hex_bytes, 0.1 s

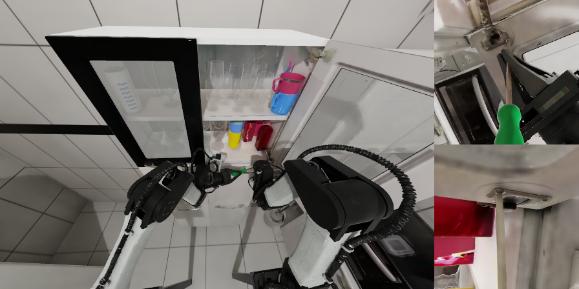R 236 538 387, 33 37 87, 15 89 -43, 4. L 110 538 333, 95 3 31, 15 -92 -37, 19. Camera 582, 1 72 70, 100 -2 0

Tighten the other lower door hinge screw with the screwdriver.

7FF7FF8087F681180EC6181A80E80481080081CFFF
